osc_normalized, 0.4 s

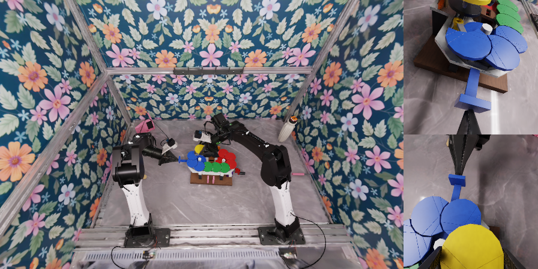R 390 58 147, -3 71 -70, 100 3 -1, 59. L 356 198 90, -5 -86 -51, -95 -11 28, 0. Camera -119 62 883, 64 -1 -77, -1 -100 0

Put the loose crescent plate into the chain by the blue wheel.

[0.011, 0.011, -0.084, 0.000, 0.000, 0.000, -0.10, 0.000, 0.000, 0.000, 0.000, 0.000, 0.000, 1.00]
